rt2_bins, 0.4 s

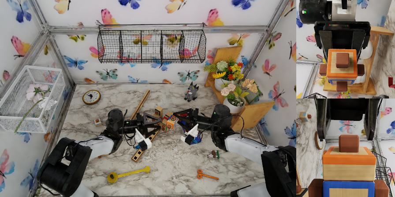R 320 -62 227, 30 95 -6, 9 4 100, 31. L 284 16 226, 11 -99 0, -12 -2 -99, 49. Camera -120 62 867, 65 0 -76, -1 -100 0

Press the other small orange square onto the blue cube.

0 128 128 128 129 127 127 214 115 139 125 141 207 165 122
